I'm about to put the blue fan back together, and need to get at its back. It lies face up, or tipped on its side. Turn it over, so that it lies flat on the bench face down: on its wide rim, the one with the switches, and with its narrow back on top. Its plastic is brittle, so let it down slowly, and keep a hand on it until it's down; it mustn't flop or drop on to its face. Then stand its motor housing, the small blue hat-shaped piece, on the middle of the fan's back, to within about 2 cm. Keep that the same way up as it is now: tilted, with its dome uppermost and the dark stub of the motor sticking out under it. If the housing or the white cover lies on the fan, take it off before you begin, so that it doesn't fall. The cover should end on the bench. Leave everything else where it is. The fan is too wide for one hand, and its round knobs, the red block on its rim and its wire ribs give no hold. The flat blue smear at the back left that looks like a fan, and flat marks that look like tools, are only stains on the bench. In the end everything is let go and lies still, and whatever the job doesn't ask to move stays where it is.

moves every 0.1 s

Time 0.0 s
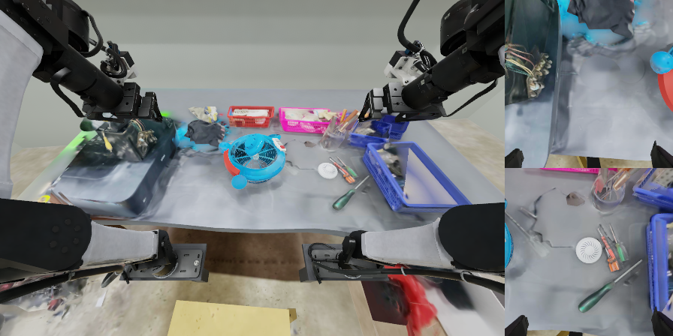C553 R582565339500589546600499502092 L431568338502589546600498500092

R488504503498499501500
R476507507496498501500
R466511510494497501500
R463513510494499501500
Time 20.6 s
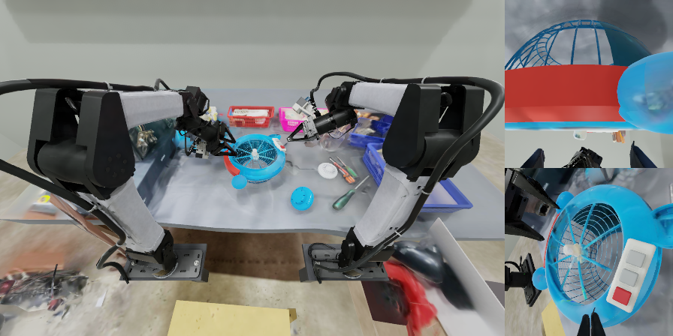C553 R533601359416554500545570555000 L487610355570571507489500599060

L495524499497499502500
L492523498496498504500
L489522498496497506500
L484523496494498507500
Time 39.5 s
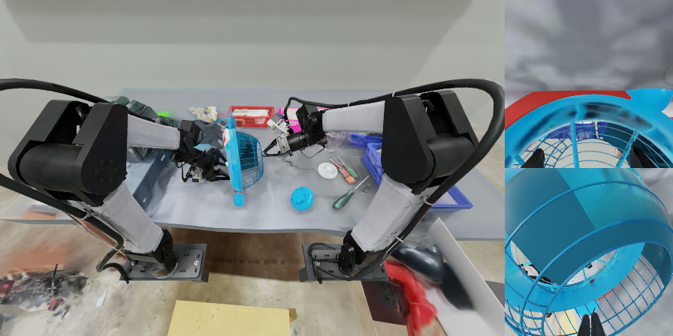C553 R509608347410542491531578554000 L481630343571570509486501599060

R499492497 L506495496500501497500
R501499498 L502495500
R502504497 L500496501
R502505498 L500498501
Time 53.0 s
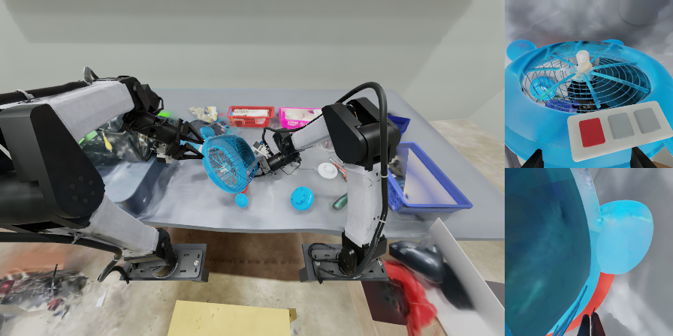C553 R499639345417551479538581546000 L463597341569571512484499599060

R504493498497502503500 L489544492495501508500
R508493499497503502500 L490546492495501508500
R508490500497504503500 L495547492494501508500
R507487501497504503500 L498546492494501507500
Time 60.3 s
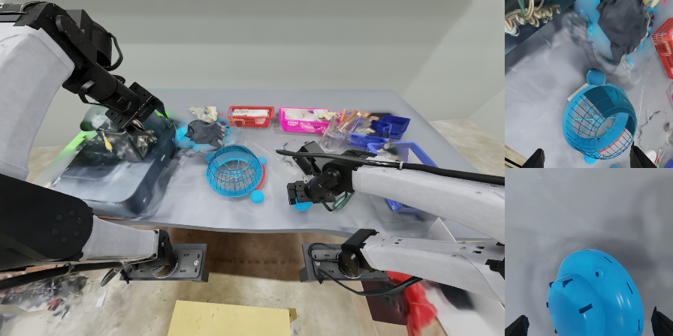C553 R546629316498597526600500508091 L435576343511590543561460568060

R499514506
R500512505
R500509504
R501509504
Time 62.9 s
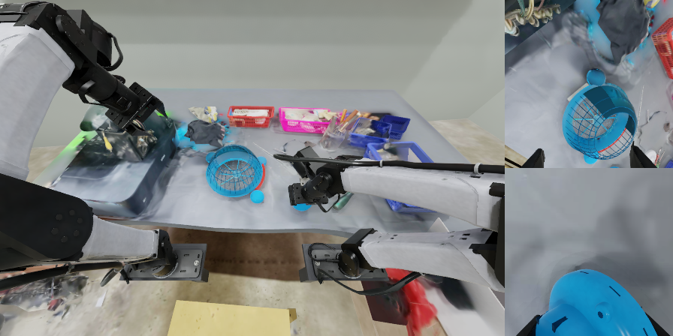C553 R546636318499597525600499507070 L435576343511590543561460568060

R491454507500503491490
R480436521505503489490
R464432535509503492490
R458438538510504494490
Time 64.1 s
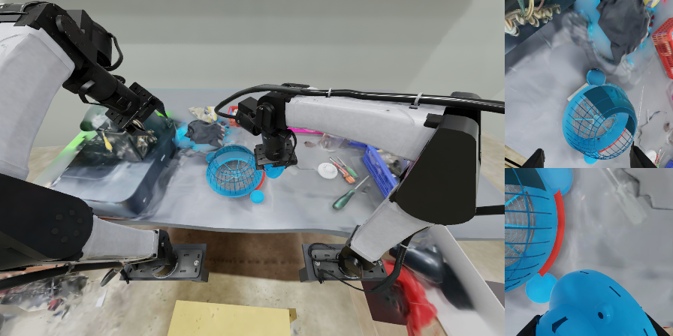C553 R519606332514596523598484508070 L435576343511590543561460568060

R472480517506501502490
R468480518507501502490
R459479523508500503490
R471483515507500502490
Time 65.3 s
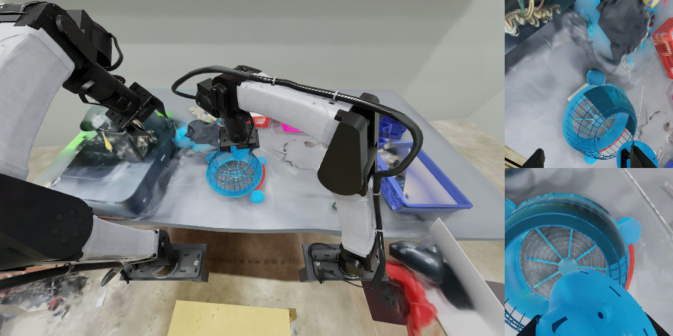C553 R492602347505595530599492509070 L435576343511590543561460568060

R478492507502501505490
R480491505502501505490
R485490503502501504490
R489493501501501503490
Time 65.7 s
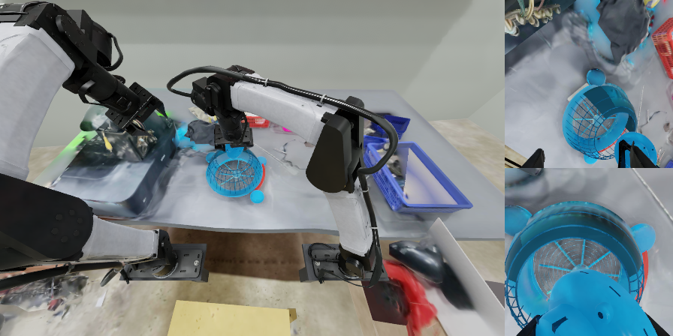C553 R487603349502595530600495508070 L435576343511590543561460568060

R490495500499501503490
R490497500498501504490
R490499501498501504490
R492499502497501504490
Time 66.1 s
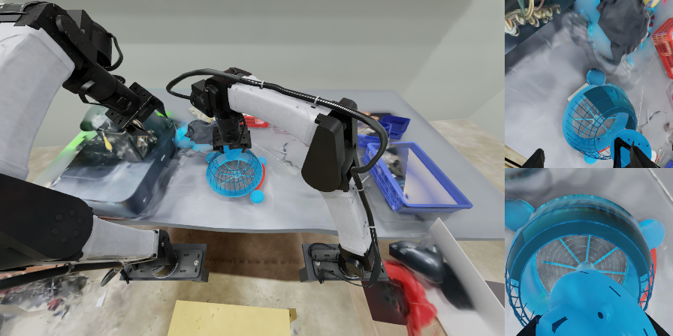C553 R486605348501596526600496509070 L435576343511590543561460568060

R493496502499501504490
R494493502500501503490
R497491502
R497490503502502502490
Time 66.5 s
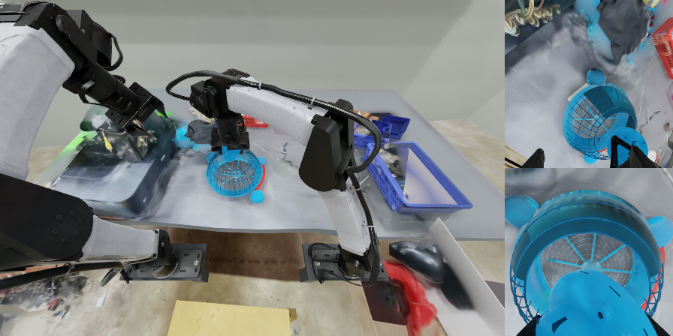C553 R484606348500597524600498510070 L435576343511590543561460568060

R497490503502502502490
R498490503502502502490
R498492503502501502490
R499496502
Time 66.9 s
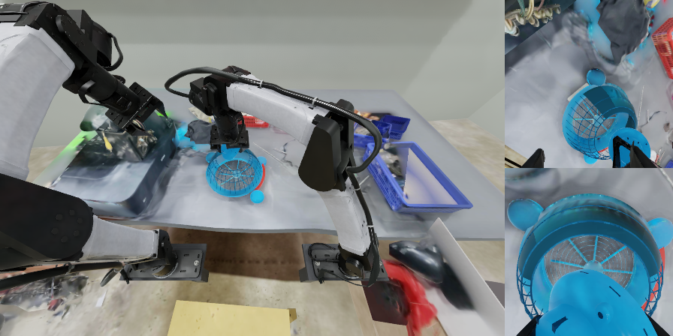C553 R484605348499597525600499509070 L435576343511590543561460568060

R500497501
R501497501
R500498501
hold
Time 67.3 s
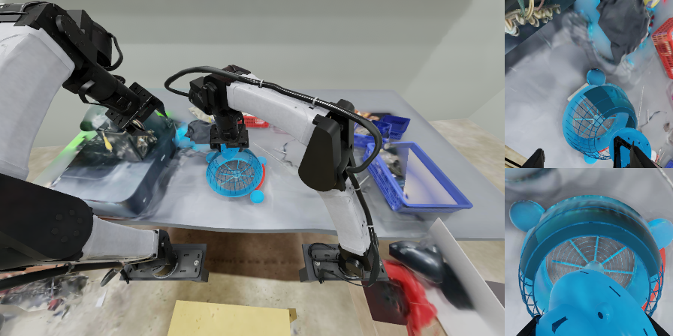C553 R484604348498597525600500508070 L435576343511590543561460568060

hold
R500503501
R500507501
R501510501
R502513501
R503515499
R503513499
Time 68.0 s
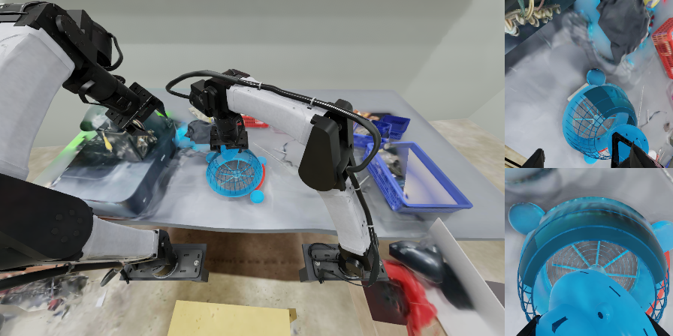C553 R483606349498597526600500508070 L435576343511590543561460568060

R503511498
R503510499
R503509498
R503506498
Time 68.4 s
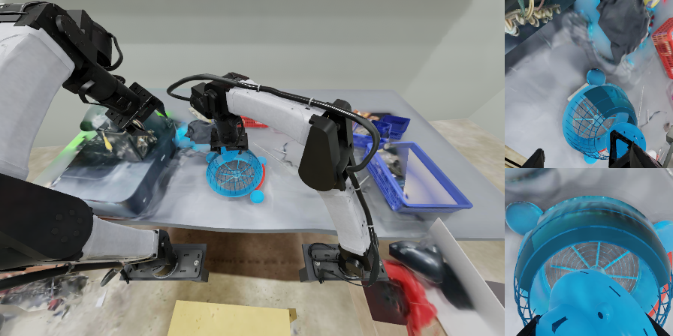C553 R483608349498597526600500508070 L435576343511590543561460568060

R503505498
R503505498
R503505498
R503505498
R503505498
R503505498
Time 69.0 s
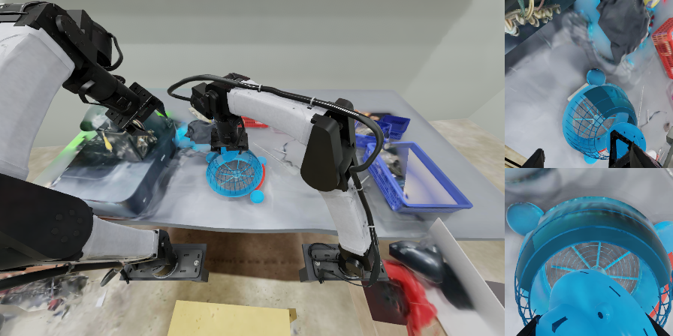C553 R483608349497596526600501508070 L435576343511590543561460568060

R503505499
R503505499
R502505499499500498523
R502505499499500498523
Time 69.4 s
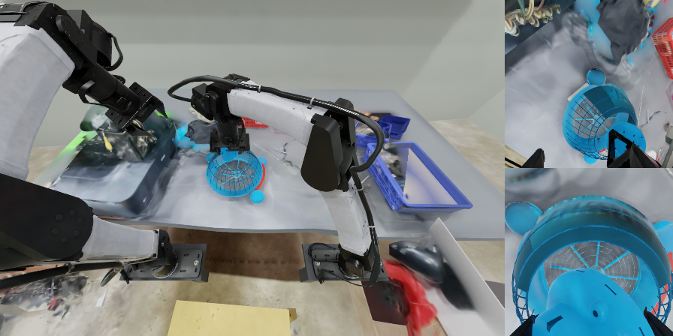C553 R483609349498596526600500508084 L435576343511590543561460568060

R501503499499500499515
hold
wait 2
R499493498
R499485496
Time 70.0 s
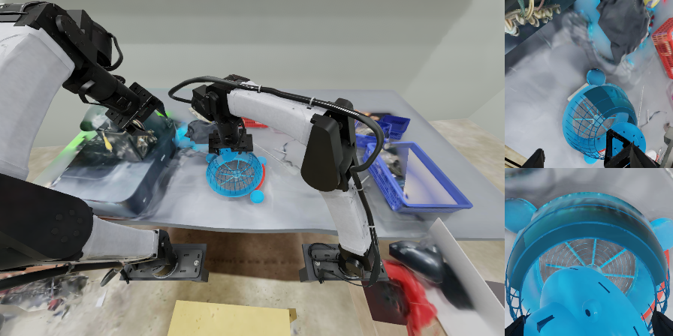C553 R485609348500597525600498508091 L435576343511590543561460568060

R497467494502500503500
R493453493505500507500
R492450494508500509500
R492449493510500511500
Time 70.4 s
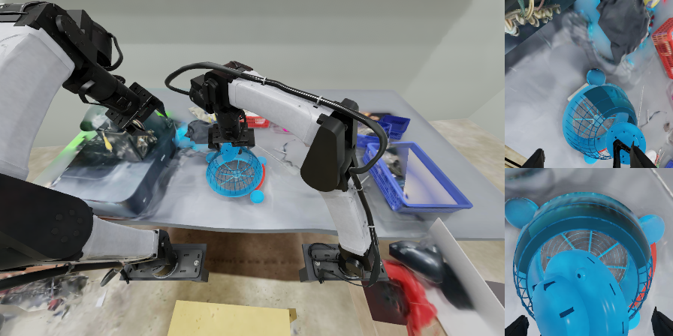C553 R486602347500597525600498508092 L435576343511590543561460568060

R493455494509500510500
R495461495507500509500
R496471497505501507500
R496476498505500506500
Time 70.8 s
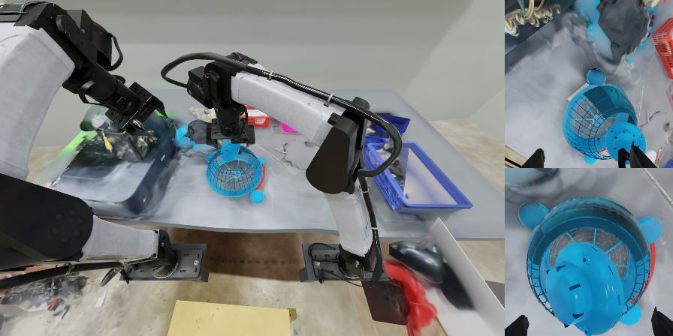C553 R485597346497596528600501507092 L435576343511590543561460568060

R495476498505500506500
R497477497504500505500
R497478497504500505500
R497484498503500504500
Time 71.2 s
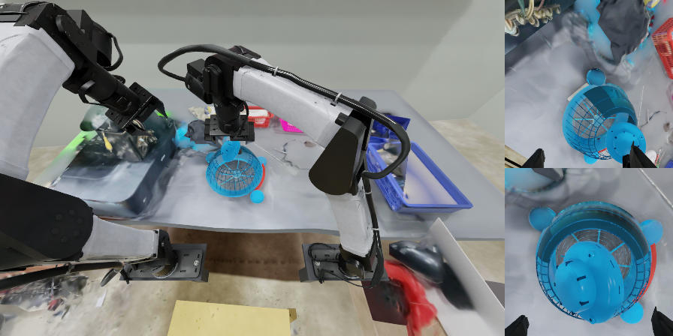C553 R484592346493595532600505507092 L435576343511590543561460568060

R499492499
hold
R500503500
R500503500
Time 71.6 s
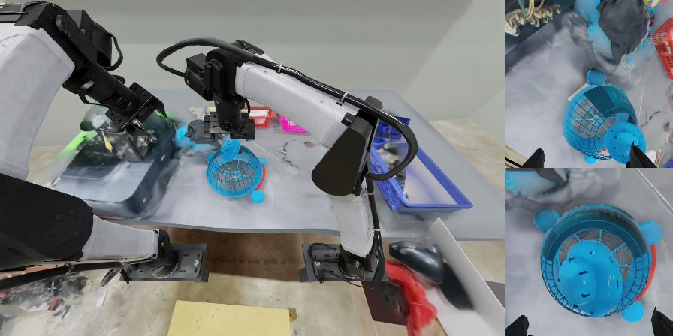C553 R484590345492594532600506507092 L435576343511590543561460568060

R499503500
R499503500
R499502500
R499502501
R499503501
R499504501
R500505500
R500504500
R500504500
R500504500
R500504500
R500504500
R500504500
R500504500
R500504500
R500504500
R500504500
R500504500
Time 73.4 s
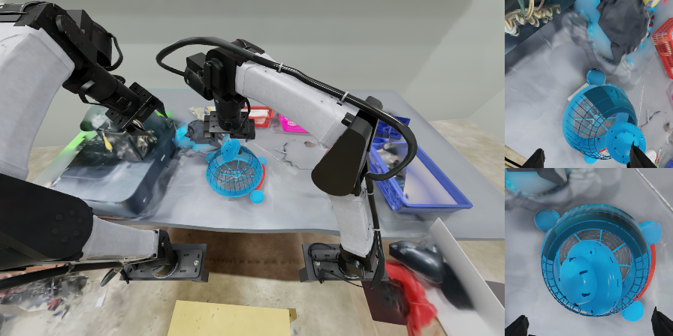C553 R484590345492594532600506507092 L435576343511590543561460568060

R500503500
R500502500
hold
hold
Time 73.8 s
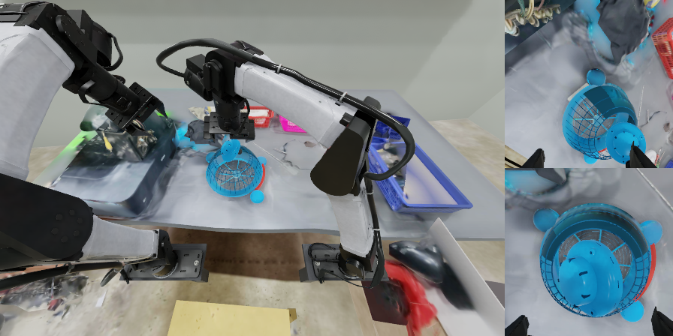C553 R484591345492594532600506507092 L435576343511590543561460568060

hold
hold
hold
hold
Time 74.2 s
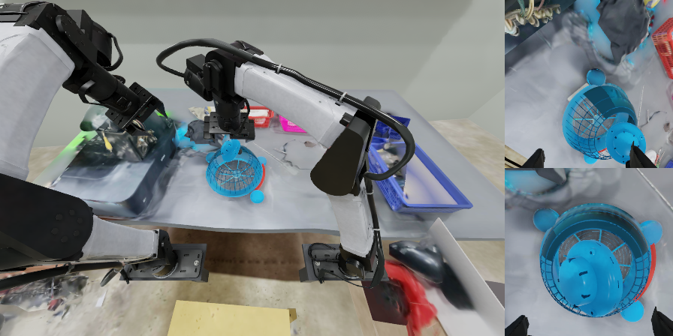C553 R484591345492594532600506507092 L435576343511590543561460568060

done
